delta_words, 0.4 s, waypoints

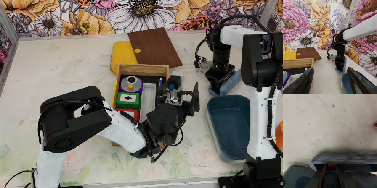R 303 792 651, 14 98 -16, 72 1 70, 25. L 127 602 508, 34 -8 94, 92 -17 -35, 77. Camera 813, 0 79 61, 100 0 0

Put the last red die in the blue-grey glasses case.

R left 11 up 43 away 31 tipaway 3 cw 10 tipleft 1 open 1 L right 0 open 1
